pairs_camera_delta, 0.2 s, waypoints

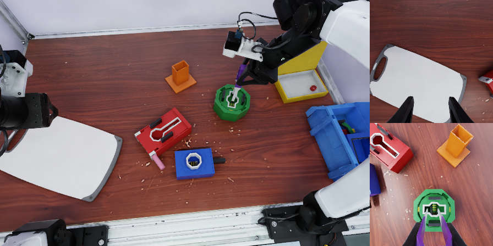R 153 -125 570, -50 30 81, 20 -87 45, 30. L -321 -23 479, -4 -3 100, 100 -8 4, 47. Camera 617, 0 -44 -90

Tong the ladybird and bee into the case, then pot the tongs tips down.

R: position x=+3 y=+0 z=+4 rotation rx=+0.2 ry=+0.8 rz=+0.7 grip=-1 | L: position x=+0 y=+0 z=+0 grip=+1
